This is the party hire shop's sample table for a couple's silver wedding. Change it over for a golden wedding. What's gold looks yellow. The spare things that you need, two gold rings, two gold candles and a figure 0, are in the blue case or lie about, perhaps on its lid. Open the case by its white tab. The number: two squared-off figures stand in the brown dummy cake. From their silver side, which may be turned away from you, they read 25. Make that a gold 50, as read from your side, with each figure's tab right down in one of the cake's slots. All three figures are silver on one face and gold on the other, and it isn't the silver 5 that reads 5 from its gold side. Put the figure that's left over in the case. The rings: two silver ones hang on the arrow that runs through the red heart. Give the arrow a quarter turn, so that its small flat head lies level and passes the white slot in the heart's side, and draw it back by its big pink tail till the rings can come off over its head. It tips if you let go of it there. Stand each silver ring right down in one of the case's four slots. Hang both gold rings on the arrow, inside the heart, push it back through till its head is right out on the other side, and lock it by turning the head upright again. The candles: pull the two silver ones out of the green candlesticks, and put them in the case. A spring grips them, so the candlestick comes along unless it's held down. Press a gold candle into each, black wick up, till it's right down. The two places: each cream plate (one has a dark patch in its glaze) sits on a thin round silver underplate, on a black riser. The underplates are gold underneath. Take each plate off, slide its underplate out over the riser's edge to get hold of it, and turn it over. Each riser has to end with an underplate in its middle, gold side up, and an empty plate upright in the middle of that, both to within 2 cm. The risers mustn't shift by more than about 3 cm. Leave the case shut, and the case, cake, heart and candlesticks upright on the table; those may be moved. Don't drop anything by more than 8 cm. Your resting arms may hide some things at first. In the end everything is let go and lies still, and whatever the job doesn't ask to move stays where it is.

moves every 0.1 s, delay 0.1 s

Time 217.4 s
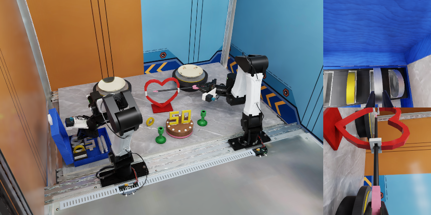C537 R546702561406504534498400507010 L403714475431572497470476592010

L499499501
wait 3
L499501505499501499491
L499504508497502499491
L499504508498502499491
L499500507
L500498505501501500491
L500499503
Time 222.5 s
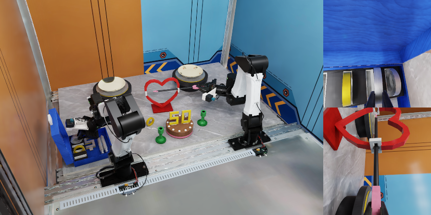C537 R546702561406504534498400507010 L403714476429571504475470592009

L501509500496500498492
L500512501494500497491
L499513502493500496491
L500512503493500496491
L502514503494501494491
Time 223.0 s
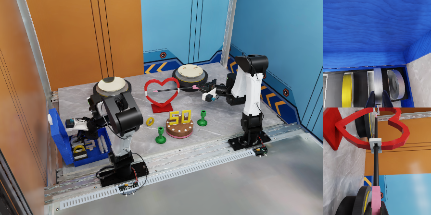C537 R546702561406504534498400507010 L402716475429570499474475593009

L504516503494501493491
L506519503494502492491
L507521503493502491491
L508521502495502491491
L510521501496502490491
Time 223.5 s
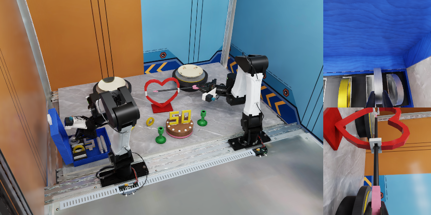C537 R546702561406504534498400507010 L400715476428569494473479594009

L511521500497503490491
L511521500497503490491
L511521500497503490491
L511521500497502490491
L511521500498502490491
L511521500498502490491
L512512499503502493491
L513502497508503496491
L511494497511501498491
L506485498512500500491
L501490500505498500491
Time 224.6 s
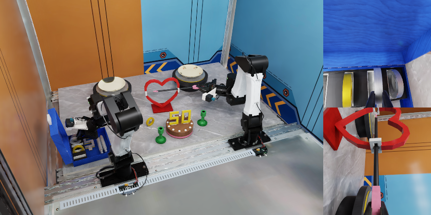C537 R546702561406504534498400507010 L402713476428569503475470592009

L501501499499498498491
L502506499497499497491
L502503500498499497491
hold
L501499502
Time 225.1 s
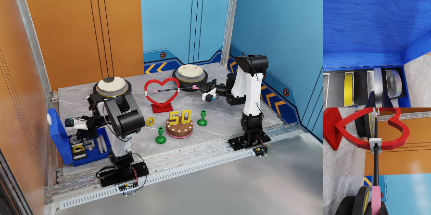C537 R546702561406504534498400507010 L402714475429570502474471592009

L500498502
L500498502
L500498503
L499498502
L499498502
L499498503
L499498502
L499498502
L499497502
L499497502
L499497502
L499498502
L499498502
L499498502
L499498502
L499498502
L499498502
L499498502
L500498502
hold
